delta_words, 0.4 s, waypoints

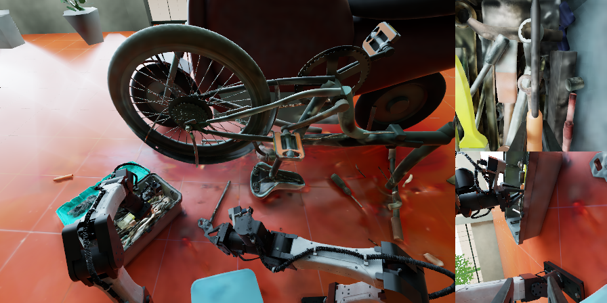R -67 678 261, -85 44 30, 43 90 -13, 32. L -347 794 403, 17 98 12, 80 -7 -59, 14. Camera 887, -1 72 69, 100 2 0

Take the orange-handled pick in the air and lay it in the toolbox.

R close 1 L left 8 down 23 away 5 tipaway 1 cw 2 tipleft 3 close 14
